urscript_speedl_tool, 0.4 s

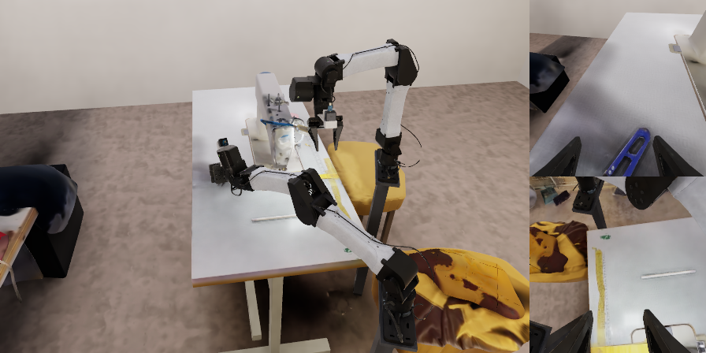R 190 663 1010, 8 76 -64, -100 6 -5, 54. L -150 838 1142, -34 41 85, 93 2 36, 74. Camera 885, 0 61 79, 100 0 0

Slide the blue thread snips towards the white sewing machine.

speedl(in_tool([0.000, 0.000, 0.000, 0.00, 0.00, 0.00]), a=5) # right
rq_move(107) # right
speedl(in_tool([-0.030, 0.001, 0.010, 0.01, -0.05, -0.03]), a=5) # left
rq_move(107) # left
